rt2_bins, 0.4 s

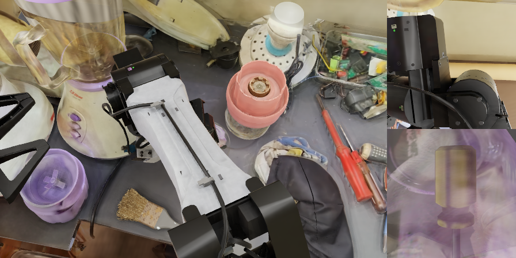R 388 2 83, 22 -49 -84, 97 23 12, 16. L 283 205 298, 77 -61 -18, 10 -16 98, 94. Camera 123 -1 666, 45 6 -89, 14 -99 0

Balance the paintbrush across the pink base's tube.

0 128 128 148 147 137 122 212 128 128 128 128 128 128 0
